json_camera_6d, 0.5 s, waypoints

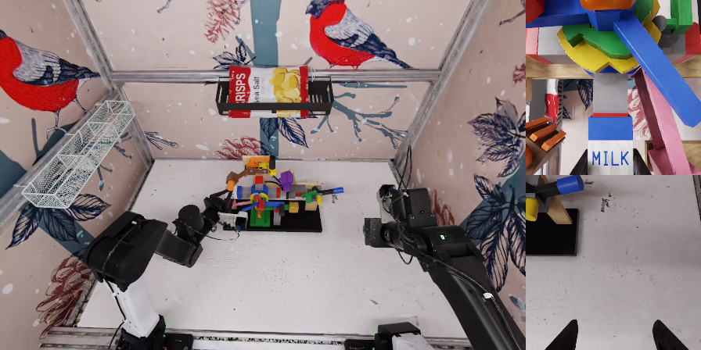R 305 147 668, 4 12 99, 100 1 -4, 59. L -109 66 845, 52 -62 59, 2 70 72, 31. Camera 802, -2 -70 -72
{"right": {"position": [0.305, 0.147, 0.668], "rotation": [0.017, -0.993, 0.120, 0.999, 0.012, -0.039], "gripper": 0.059}, "left": {"position": [-0.109, 0.066, 0.845], "rotation": [0.852, 0.363, -0.377, 0.019, 0.698, 0.716], "gripper": 0.031}}

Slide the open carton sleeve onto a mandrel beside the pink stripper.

{"right": {"position": [0.305, 0.148, 0.667], "rotation": [0.019, -0.992, 0.123, 0.999, 0.015, -0.038], "gripper": 0.060}, "left": {"position": [-0.093, 0.067, 0.846], "rotation": [0.859, 0.358, -0.366, 0.014, 0.699, 0.715], "gripper": 0.028}}
